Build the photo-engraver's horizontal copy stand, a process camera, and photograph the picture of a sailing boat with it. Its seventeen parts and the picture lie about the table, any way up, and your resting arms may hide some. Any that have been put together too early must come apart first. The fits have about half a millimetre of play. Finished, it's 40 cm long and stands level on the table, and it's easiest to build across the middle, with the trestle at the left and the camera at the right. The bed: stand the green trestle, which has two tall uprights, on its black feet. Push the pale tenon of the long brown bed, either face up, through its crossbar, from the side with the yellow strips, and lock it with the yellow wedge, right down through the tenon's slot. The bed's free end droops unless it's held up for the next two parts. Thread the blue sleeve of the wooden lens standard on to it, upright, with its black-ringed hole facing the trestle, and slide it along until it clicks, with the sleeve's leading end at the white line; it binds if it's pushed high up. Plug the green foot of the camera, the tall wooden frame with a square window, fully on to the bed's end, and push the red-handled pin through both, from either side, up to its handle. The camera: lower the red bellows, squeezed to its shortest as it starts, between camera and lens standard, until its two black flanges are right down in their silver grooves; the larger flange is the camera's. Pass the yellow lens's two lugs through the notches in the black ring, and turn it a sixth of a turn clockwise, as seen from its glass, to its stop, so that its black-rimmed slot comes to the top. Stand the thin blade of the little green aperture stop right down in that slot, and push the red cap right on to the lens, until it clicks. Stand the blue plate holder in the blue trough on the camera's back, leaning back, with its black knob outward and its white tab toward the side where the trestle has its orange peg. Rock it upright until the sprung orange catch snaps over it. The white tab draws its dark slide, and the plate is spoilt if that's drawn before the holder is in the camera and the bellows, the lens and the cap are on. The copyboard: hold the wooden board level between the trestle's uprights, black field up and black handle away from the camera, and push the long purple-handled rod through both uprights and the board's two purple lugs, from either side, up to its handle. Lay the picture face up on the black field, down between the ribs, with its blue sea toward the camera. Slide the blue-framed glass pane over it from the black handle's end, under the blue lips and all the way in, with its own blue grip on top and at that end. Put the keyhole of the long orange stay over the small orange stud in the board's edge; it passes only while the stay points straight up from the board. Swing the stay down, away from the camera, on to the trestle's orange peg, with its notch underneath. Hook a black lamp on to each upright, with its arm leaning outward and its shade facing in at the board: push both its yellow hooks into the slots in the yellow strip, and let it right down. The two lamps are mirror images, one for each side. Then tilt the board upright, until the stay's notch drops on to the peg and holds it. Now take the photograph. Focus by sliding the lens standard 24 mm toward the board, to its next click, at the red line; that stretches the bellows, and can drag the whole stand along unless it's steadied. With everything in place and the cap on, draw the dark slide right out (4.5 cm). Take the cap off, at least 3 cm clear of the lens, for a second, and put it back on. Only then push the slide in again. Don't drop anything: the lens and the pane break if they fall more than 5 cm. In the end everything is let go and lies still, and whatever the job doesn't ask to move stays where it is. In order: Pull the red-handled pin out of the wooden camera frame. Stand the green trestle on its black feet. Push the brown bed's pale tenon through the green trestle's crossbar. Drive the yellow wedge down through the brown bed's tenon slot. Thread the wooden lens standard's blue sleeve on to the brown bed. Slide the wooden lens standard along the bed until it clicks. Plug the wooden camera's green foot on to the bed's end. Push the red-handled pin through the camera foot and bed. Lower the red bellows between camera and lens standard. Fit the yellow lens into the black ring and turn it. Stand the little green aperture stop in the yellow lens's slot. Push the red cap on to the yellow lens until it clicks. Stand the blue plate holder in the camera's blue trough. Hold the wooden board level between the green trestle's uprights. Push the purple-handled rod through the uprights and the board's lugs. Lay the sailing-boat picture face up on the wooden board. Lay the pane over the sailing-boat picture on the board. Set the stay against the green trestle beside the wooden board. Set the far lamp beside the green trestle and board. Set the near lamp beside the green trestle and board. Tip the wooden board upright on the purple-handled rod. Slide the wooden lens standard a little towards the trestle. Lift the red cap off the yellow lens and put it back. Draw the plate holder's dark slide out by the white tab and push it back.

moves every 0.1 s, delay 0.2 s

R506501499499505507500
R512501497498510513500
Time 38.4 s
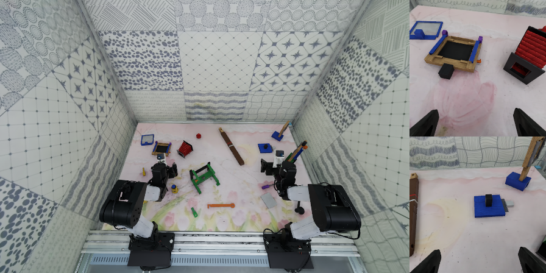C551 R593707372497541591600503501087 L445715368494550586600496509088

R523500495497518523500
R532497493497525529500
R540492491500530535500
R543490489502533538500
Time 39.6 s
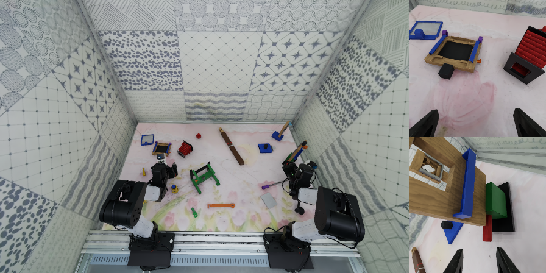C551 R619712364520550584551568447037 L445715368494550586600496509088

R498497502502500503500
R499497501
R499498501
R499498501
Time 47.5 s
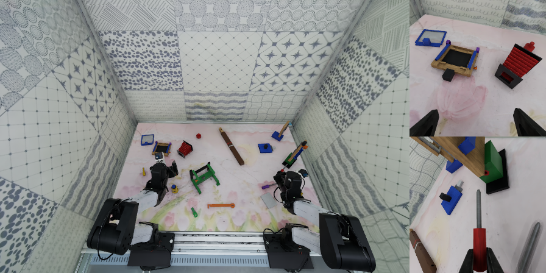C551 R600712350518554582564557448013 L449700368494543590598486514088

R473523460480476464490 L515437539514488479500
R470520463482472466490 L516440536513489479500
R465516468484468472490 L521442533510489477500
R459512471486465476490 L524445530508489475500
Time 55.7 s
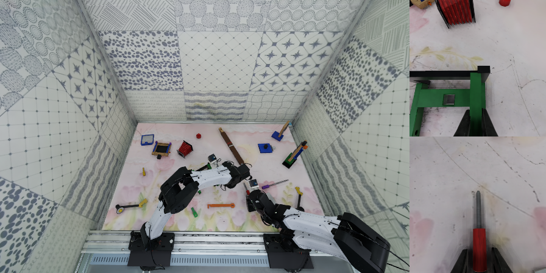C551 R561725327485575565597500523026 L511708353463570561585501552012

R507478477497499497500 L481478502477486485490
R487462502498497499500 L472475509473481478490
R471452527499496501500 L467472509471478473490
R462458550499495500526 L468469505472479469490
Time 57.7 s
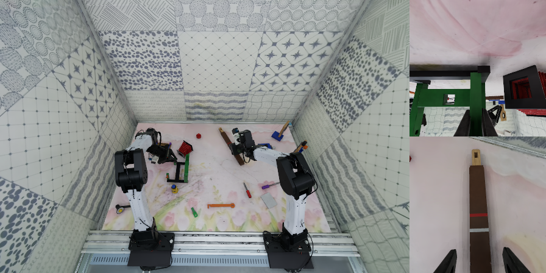C551 R546715403475572565593499537051 L459711373565576500501499600012

R496500504 L513504500500501491490
R496500503 L513504500500501491490
R497501503 L513504500500501491490
R498501503 L511503500500501492490
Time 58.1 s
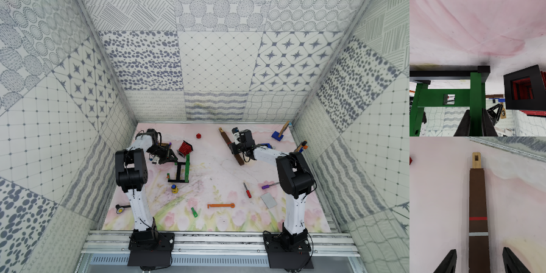C551 R546715403474571566593499538051 L460711373566575500501499600012

R498501502 L508501499500501494490
R499500501 L505500499500500497490
L503499499
L502499499
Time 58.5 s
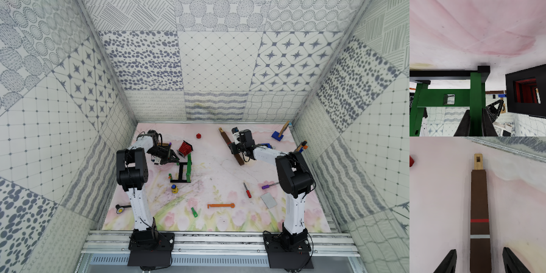C551 R545715404472570566592500539051 L462713373571571500501499600012

L501498500
L501498500
L500498500
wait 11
L500499500500500500514
L500499500500500500514
L500498500500500500512
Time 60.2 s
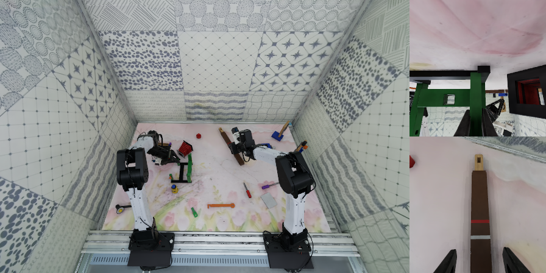C551 R545715404472570566592500539051 L462713373571570500502499600013

L500497500
L501497500
L501497501
L501497501
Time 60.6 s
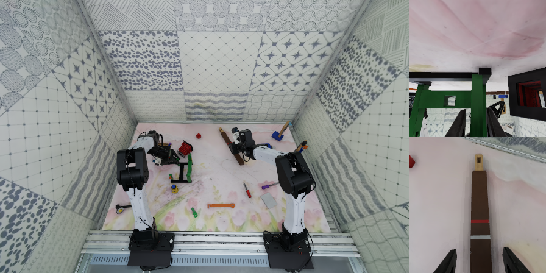C551 R545715404472570566592500539051 L462713373570571499501500600024

L501497501
L501497501
L501497501
L501497501
L500498501
L500498501
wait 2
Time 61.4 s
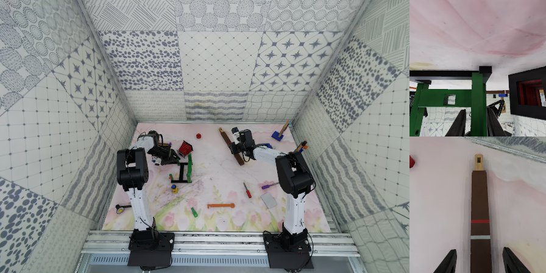C551 R545715404472570566592500539051 L463713373571570499501500600024

R498508508499501499500
R496514515
R496515515
R497519511
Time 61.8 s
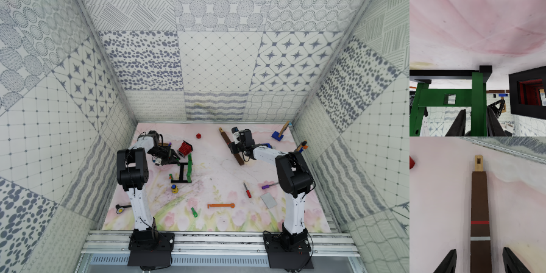C551 R544715406472570566592500539051 L463713373571570499502500600024

R497517509
R496514510
R497512508
R498510506
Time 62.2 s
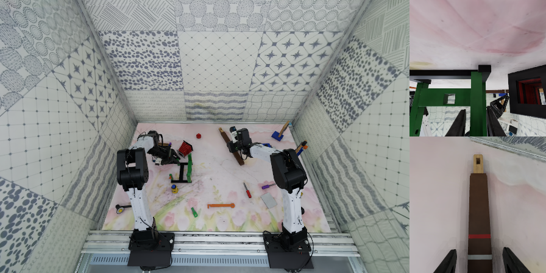C551 R543720410472571565592500539051 L463712373571570499502499600024

R499509506
R498509507
R498509507
R498509507
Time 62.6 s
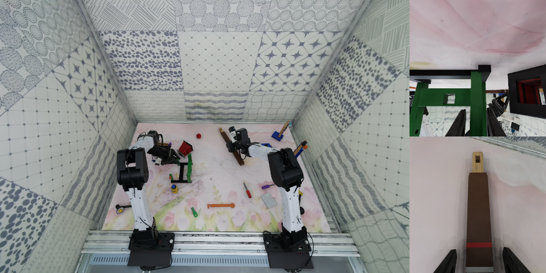C551 R542723412473571565592500539051 L463712373571570499502499600024

R498508505
R499505504
R499504502
R499502502
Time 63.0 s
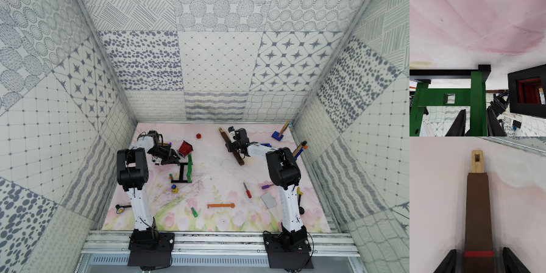C551 R542725413473571565592500539051 L463712373571570499502499600024

R499502502
R499503502
R500503501
R500503500
hold
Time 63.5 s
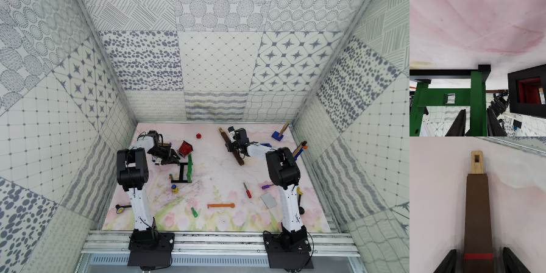C551 R542725414473571565592500538051 L463712373571570499502499600024

hold
hold
R499502499
R499502499
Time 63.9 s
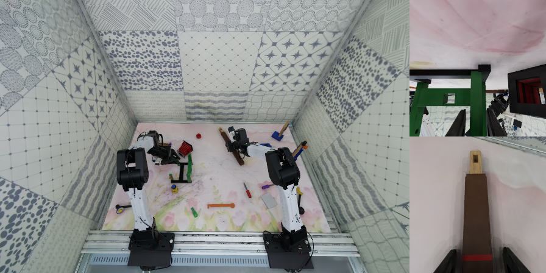C551 R542725414473571566593500538051 L463712373571570499502499600024

R499502499
hold
hold
R500500499500500500460
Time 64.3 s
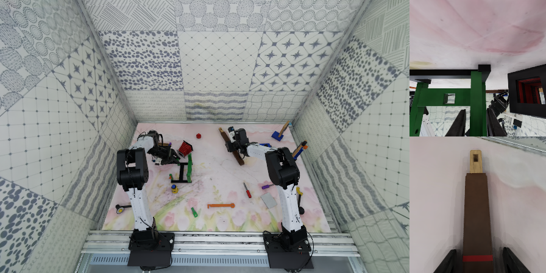C551 R542725414473571565593500538051 L463712373571570499502499600024

R500500499500500500460
R500500499500500500467
R500500499500500500472
R501500499500500500472
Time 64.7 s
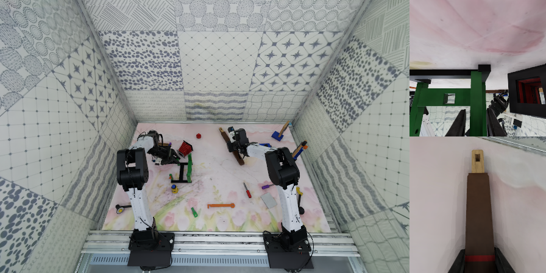C551 R542725414473571565593500538029 L463712373571570499502499600024

R500500499500500500472
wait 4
R499494495498497499490 L494493494498501500500
R497487490496494498490 L488486488496503500500
R484479472494479497490 L474473489499504500500
R473471455493465495490 L460463492501505500500
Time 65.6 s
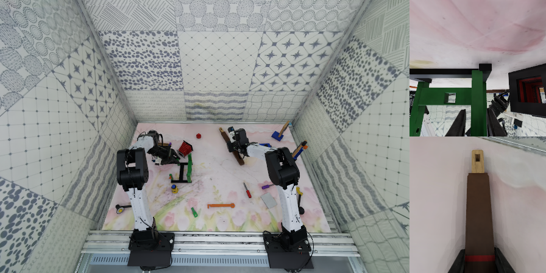C551 R542725414473571565593500538029 L462711372571570498503500600024

R464470437493452496490 L465470494513515503500
R460470427496445498490 L479482492523526506500
R466477421499443500490 L498498485526535508500
R472483419502442502490 L507504485528540509500
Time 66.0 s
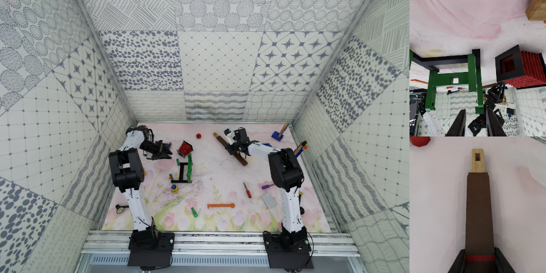C551 R534722400458577547574500567030 L451700374570571501511487599024

R480485417504444506490 L509505485529542509500
R483484416505445509490 L509507484529542508500
R482484424504454511490 L507508484529542508500
R481482435504462512490 L506508485529543508500
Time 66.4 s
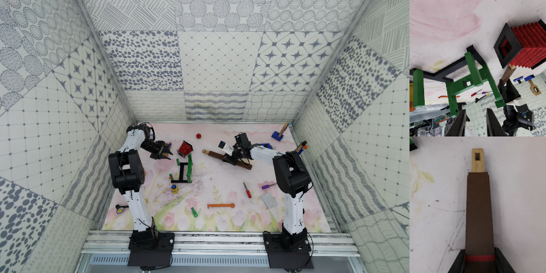C551 R529722377440578520532501595030 L454698370564577497548462579024

R477482457503475510490 L505508488529544507500
R476481475502485508490 L505508490529544507500
R481479489501492507490 L504509490529545507500
R488480495501495506490 L504509489528545507500
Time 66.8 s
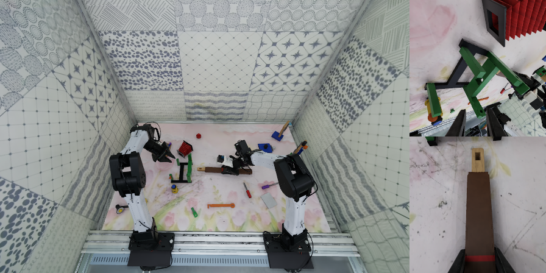C551 R523723362434575503505501600030 L457698366558581494575449541024

R493480499501497506490 L504508490528546506517
R495480500501497506490 L504508491528546506517
R495480500501497506490 L503508492527546506510
R495480500501497506490 L503508492527547506500
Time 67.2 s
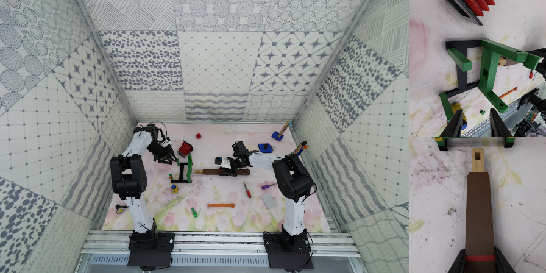C551 R522723361433575502503501600030 L459698361552585492585448492041

R495481500501498505490 L504508495527547506500
R496483501501498504490 L504509497527547505500
R497489501501499503490 L507515503528547503500
R500496500 L509520509529547502500
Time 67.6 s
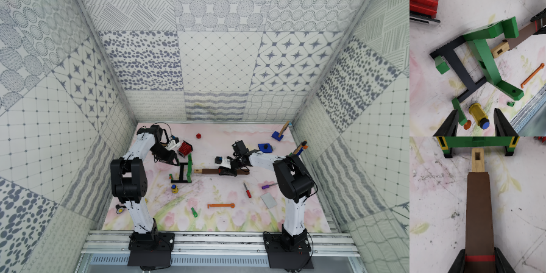C551 R520719360430572501501500600030 L461698358545589493572459445042

R501502498 L512524512530547501500
R502503499 L513525513530546501500
R502503499 L514525513530545501500
R502503499 L514523514530543501500
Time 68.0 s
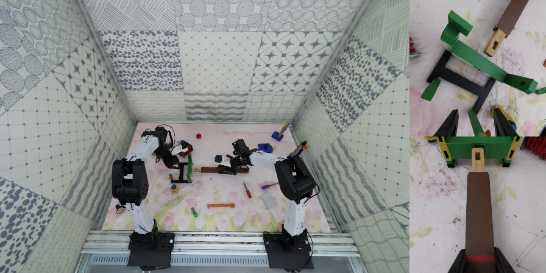C551 R519717360429570500500500600030 L464703358543590496540477411042

R501503499 L516527512524534501500
R501503499 L517531510518525500500
R501503499 L516528505510515500500
R501503499 L515526500504507500500
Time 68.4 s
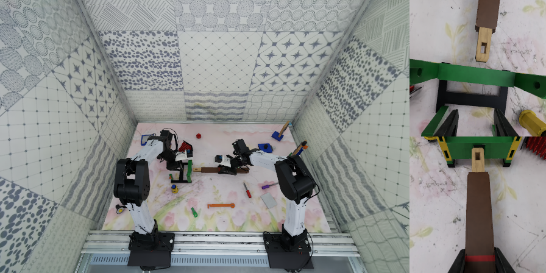C551 R519717360429570500500500600030 L469710360543590501505498400042

R501503499 L510521500501503501500
R501502500 L505519500
L502516501
L500516500
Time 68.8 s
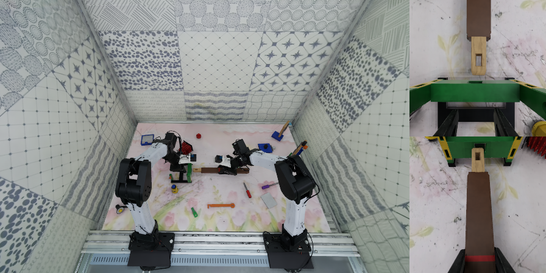C551 R520718360429571500500500600030 L472712360543590502499503400042

L500516499
L501516499
L501514498
L501510499
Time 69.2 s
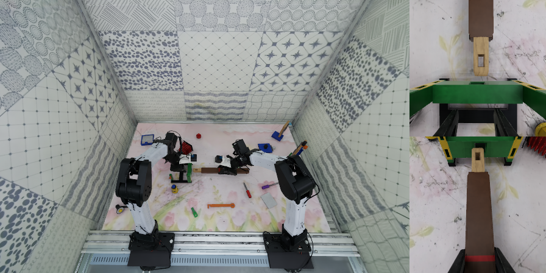C551 R520718360429571500500500600030 L472714360543590502499503400042

L500504500
hold
hold
hold
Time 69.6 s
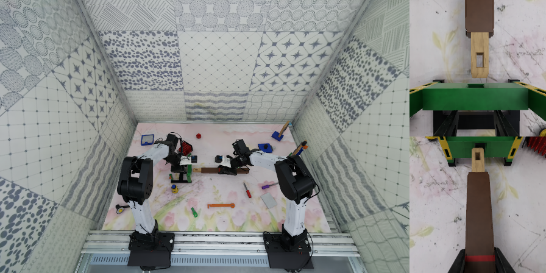C551 R520718360429571500500500600030 L472716360542591501499502400042

hold
R500501501
R499501501499500499490
R498500502
R496500502499500498490
R495499503
R494500503
R496502501
R496504499
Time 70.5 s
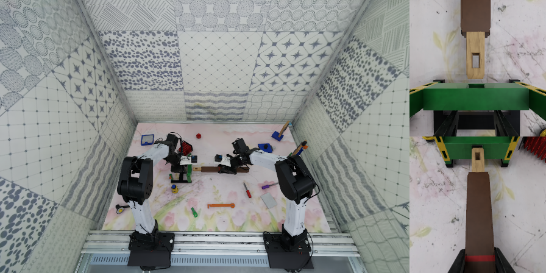C551 R519716362429571501501499600030 L472716360542591501499502400042

R497506498
R497506498
R496505498
R496505498
R497505498
